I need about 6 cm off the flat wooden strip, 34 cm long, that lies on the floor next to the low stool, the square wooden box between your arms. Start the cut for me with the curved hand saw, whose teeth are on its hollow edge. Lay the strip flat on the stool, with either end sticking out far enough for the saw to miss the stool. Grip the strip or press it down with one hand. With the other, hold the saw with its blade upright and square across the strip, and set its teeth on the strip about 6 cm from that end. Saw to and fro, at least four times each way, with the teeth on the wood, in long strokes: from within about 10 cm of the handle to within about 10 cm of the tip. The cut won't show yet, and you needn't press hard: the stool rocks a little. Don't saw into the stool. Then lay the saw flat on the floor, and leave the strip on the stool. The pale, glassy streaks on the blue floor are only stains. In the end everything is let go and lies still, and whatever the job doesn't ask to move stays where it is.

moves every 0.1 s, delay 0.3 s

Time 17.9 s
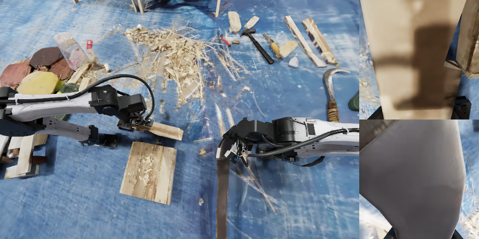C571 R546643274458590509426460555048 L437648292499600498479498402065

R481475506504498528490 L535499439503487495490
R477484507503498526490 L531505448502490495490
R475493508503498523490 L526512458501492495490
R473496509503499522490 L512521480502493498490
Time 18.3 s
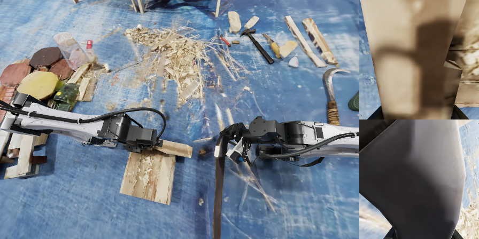C571 R540638276433573513441437550048 L447651269498600499484499401065

R471498509502499522490 L500527495502495501490
R470498510502499523490 L496523504502497501490
R470497511502499523490 L494521507502498502490
R469497511502500523490 L497515504501499500490
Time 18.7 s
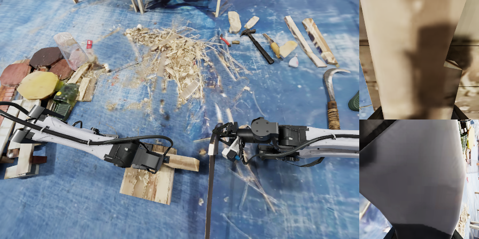C571 R529638278414549514461419544048 L454656254501600499487499401065

R469498510501500523490 L498514502
R462500509500500519490 L496512503
R456503508499500514490 L496511504
R458497507498501510490 L496511504
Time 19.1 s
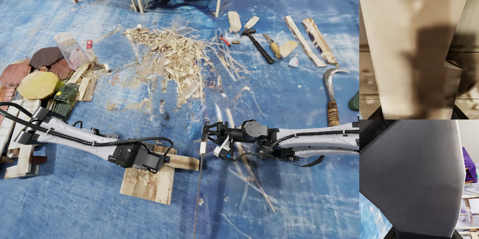C571 R516638281403518514489408538048 L454660254502600499488499401065

R462481507498501511490 L496511504
R475471505498501511490 L496511503
R484470504498502511490 L496511504
R489472504498502510490 L496511504
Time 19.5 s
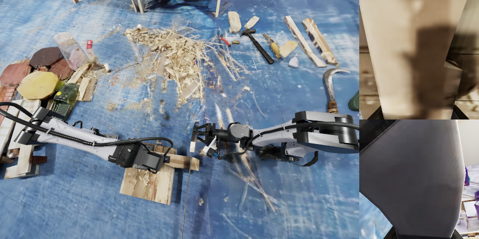C571 R507648283402515513491408538048 L454660254502600499488499401065

R490473504498502509490 L496511503
R490474504497502508490 L495511503
R490473504497502509490 L496511503
R490473504498502509490 L496511504
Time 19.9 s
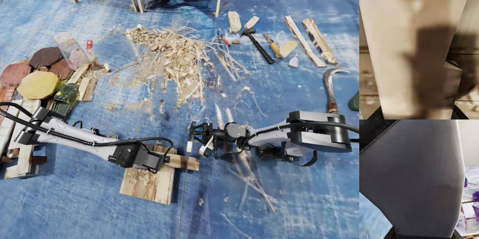C571 R504647283402513513493408537048 L454660254502600499488499401065

R490473504498502509490 L496511504
R490473504498502509490 L496511503
R490473504498502509490 L496511503
R490473504498502509490 L496511504
R490473504498502509490 L496511504
R492477503497501507490 L496511503
R497486502498501504490 L496511503
R499492502 L496511504
R500492502 L496511503
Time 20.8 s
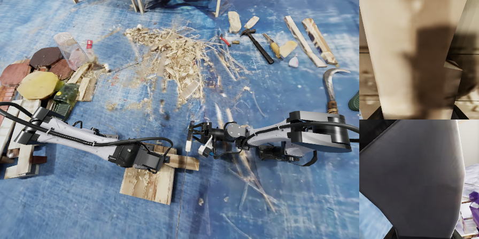C571 R502642283401508513498408538048 L454660254502600499488499401065

R500492502 L496511504
R500493502 L496511503
R500493502 L496511503
R500493502 L496511504
R500493502 L496511503
R500492502 L496511503
R500493502 L496511504
R500493501 L496511504
R500493501 L496511504
R506514503499501498490 L496511503
R513535505498500495490 L496511504
R514544505499500494490 L496511504
R515552503500499491490 L496511503
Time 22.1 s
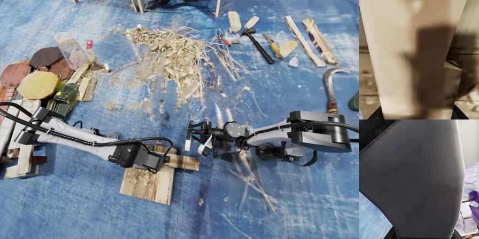C571 R501642283401507513499408539048 L454660254502600499488499401065

R510539502503498494490 L496511503
R505525499506498497490 L496511504
R502519494507496498490 L496511503
R501517491507494497490 L496511503
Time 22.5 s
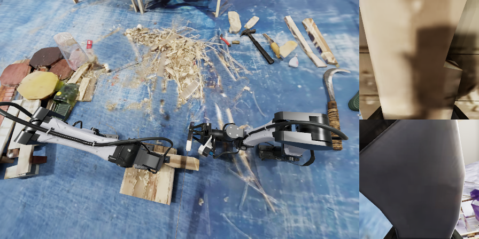C571 R503650284401507513499408540048 L454660254502600499488499401065

R502504512507494498490 L496511504
R505490533508493500490 L496511504
R510498558507494498490 L496511503
R515506573506495496490 L496511503
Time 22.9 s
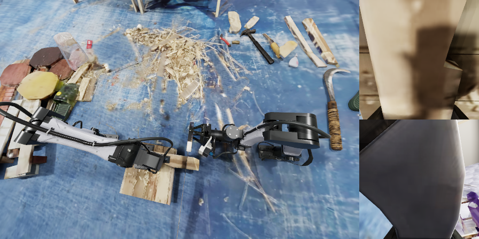C571 R502651283401503510501407537048 L454660254502600499488499401065

R517504579506496495490 L496511503
R517504579506495495490 L495511504
R517503580505495496490 L495511504
R517502582504495496490 L495511504
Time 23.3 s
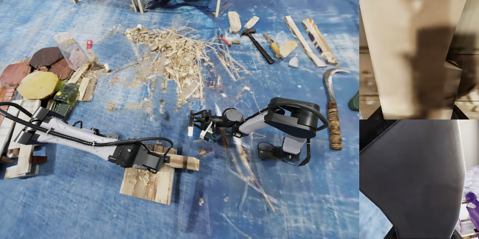C571 R505649305401503510500407536048 L454660254502600499488499401065

R518503582505497496490 L495511504
R518501581506498498490 L495511504
R516499571507500498490 L495511504
R515499563507502498490 L495511504
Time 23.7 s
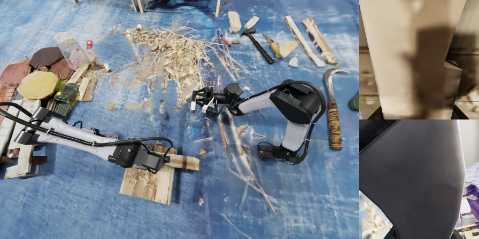C571 R509646336401506510499408538048 L454660254502600499489499401065

R503493511509501499490 L495511504
R492488463511499501490 L495511504
R489498431510500500490 L496511504
R488501415509501499490 L495511504
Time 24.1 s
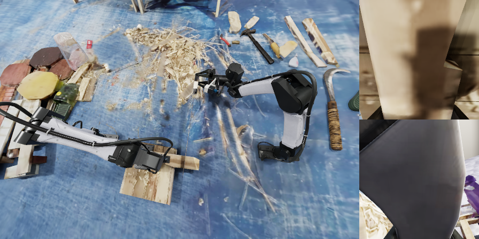C571 R513643360401505514500408538048 L454660254502600499489499401065

R492506414508503498490 L495511504
R497514419506505497490 L495511504
R499519423504507497490 L495511504
R500521423502508497490 L495511504
